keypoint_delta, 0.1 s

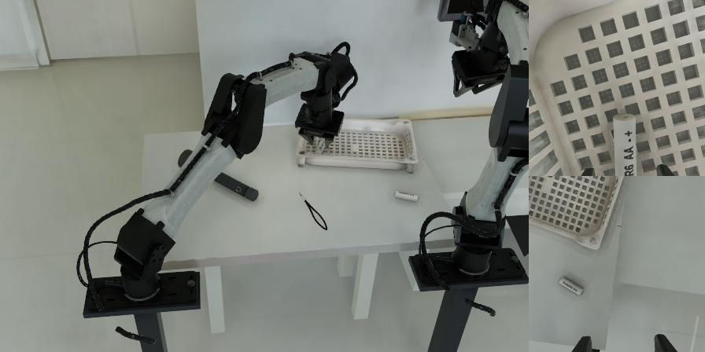R 403 618 1038, -9 92 37, 97 -1 25, 37. L 131 840 1170, 9 96 28, 94 1 -34, 36. Camera 876, 0 63 78, 100 0 0

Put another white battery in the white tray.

R494520497493497495477495511 L488455497513495508502500504
